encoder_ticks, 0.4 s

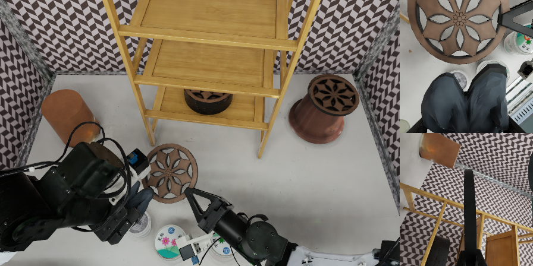R joints 63 82 19 66 14 -114, 215 19 207, 66 75 2, -31 25 92, 9. L joints -46 66 81 -82 -2 -3, 167 147 271, 29 -26 -92, -68 -74 0, 73. Camera 2 -8 830, 51 1 -86, 1 -100 -1
2763,2986,2265,2794,2207,747,9,1528,2800,2973,1115,2025,2017,73

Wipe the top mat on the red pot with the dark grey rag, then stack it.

2758,2993,2265,2796,2207,737,0,1527,2802,2972,1126,2026,2010,32
